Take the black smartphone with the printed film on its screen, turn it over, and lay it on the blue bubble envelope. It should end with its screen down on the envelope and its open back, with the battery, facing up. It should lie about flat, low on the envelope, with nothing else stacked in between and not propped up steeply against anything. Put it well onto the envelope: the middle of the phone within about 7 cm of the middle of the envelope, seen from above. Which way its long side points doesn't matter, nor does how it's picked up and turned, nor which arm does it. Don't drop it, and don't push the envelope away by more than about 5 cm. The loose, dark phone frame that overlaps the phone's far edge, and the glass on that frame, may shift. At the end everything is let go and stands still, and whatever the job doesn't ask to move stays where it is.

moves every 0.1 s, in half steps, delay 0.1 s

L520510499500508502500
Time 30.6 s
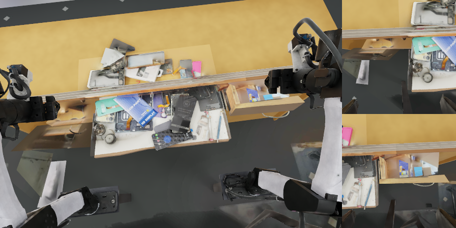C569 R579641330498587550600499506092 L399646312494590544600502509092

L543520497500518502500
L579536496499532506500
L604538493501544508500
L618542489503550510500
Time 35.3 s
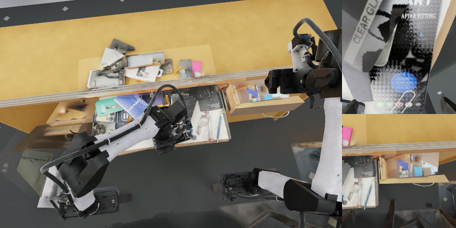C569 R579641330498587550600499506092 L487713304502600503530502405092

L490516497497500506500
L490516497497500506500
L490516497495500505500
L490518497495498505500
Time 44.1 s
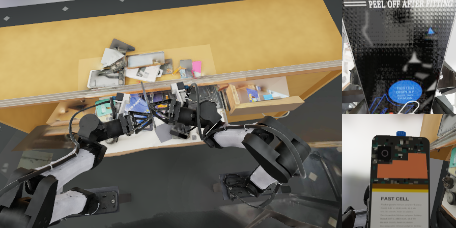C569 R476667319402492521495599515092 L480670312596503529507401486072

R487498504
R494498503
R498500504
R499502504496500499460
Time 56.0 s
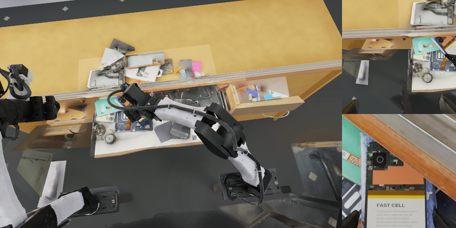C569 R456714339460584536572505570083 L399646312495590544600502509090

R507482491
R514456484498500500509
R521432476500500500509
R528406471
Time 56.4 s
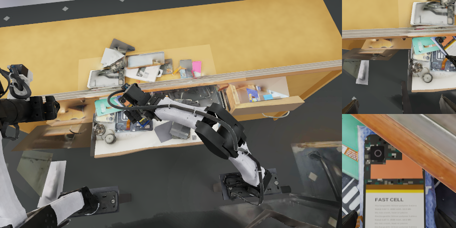C569 R459713337463587534572504569091 L399646312495590544600502509090

R532388470505500509500
R547388462503500506500
R558400455
R556420457
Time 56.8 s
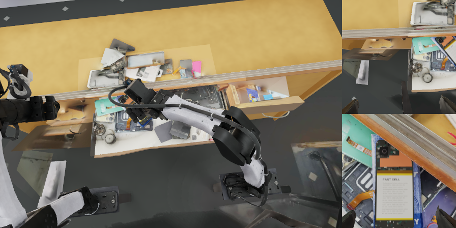C569 R465696334461585535572504569091 L399646312495590544600502509090

R547436462
R532462474
R521484480
R514498484
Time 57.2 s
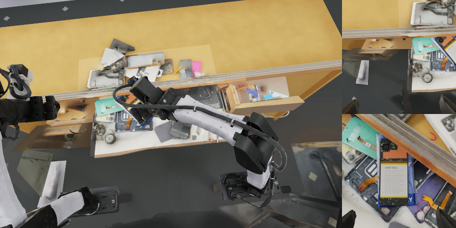C569 R469688331460584536572505569091 L399646312495590544600502509090

R514500484
R514498486
R512498485
R507494489
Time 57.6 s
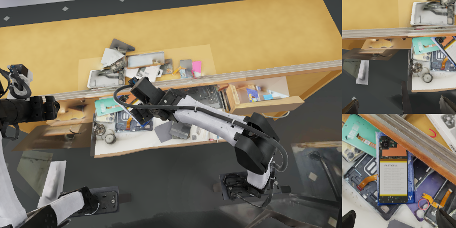C569 R470689330461585535572505569091 L399646312495590544600502509090

R503492492
R501494494
R499500494
R499502496
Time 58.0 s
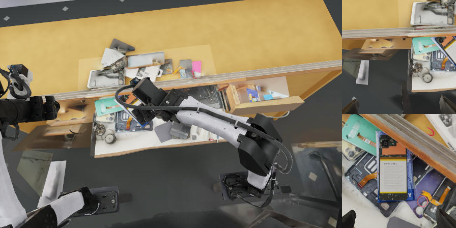C569 R471688329460584536572505569091 L399646312495590544600502509090

R499502496
hold
hold
hold
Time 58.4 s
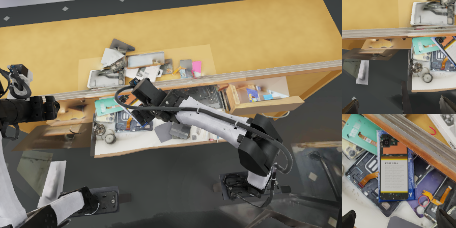C569 R471688329460585536572505569091 L399646312495590544600502509090

hold
hold
hold
hold
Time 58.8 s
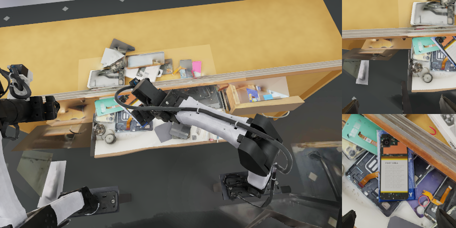C569 R471688329460585535572505569091 L399646312495590544600502509090

hold
hold
hold
hold
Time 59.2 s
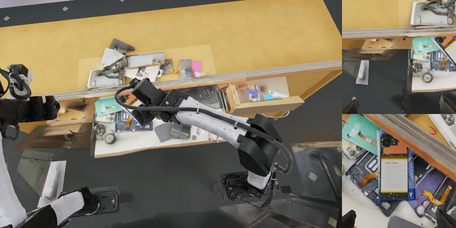C569 R471688329460585535572505569091 L399646312495590544600502509090

hold
hold
hold
hold
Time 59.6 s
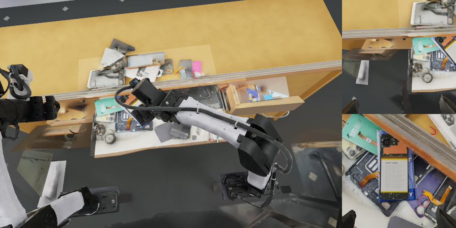C569 R471688329460585535572505569091 L399646312495590544600502509090

done
